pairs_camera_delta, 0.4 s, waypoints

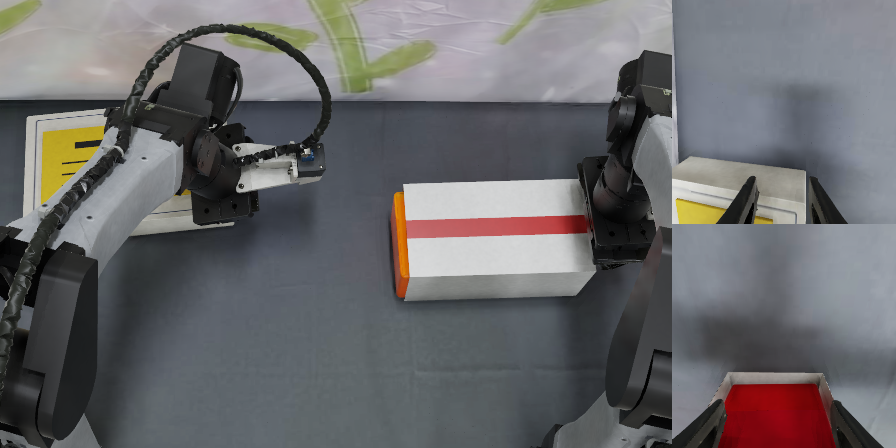R 299 8 951, 8 39 92, 4 92 -39, 74. L -100 -39 973, 27 16 95, 11 98 -19, 37. Camera 954, 0 -39 -92

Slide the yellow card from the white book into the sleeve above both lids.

R: position x=-1 y=+0 z=+0 rotation rx=-0.1 ry=-0.3 rz=-0.3 grip=+1 | L: position x=-65 y=-47 z=+9 rotation rx=+12.0 ry=-8.4 rz=+0.7 grip=-14
